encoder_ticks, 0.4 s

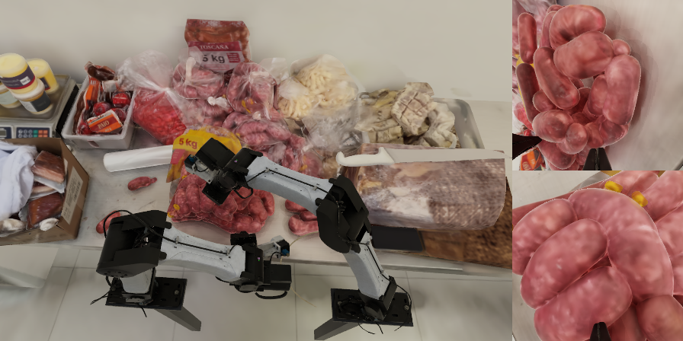R joints 58 124 109 -48 -3 -5, 271 148 123, 19 42 -89, 90 -44 -1, 0. L joints -87 101 59 -56 -54 -10, 151 49 96, 80 12 -58, -58 -8 -81, 2. Camera -159 -8 914, 54 4 -84, 6 -100 0
2713,3461,3286,1506,2018,1991,0,1060,3194,2719,1410,1434,1936,2

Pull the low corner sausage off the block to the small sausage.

2717,3474,3284,1541,2019,1988,0,1063,3200,2707,1445,1431,1948,15
